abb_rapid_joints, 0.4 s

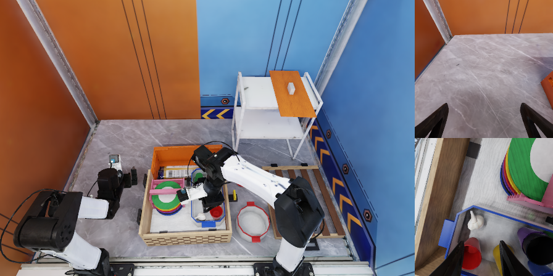R joints 43 100 80 -65 -20 -65, 205 -34 131, -17 30 -94, 94 34 -6, 47. L joints -3 92 21 45 -11 0, 383 320 82, 90 16 -41, 13 -99 -9, 97. Camera -140 -52 891, 65 0 -76, -1 -100 -1
T_ROB_R: MoveAbsJ [43.3,99.5,79.9,-65.5,-20.1,-65.1], vmax, fine, tool0;
T_ROB_R: g_MoveTo 47.1;
T_ROB_L: MoveAbsJ [-2.9,91.5,21.1,45.3,-11.2,0.5], vmax, fine, tool0;
T_ROB_L: g_MoveTo 97.0;

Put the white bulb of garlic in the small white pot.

T_ROB_R: MoveAbsJ [43.7,99.9,80.4,-67.1,-21.5,-65.2], vmax, fine, tool0;
T_ROB_R: g_MoveTo 47.2;
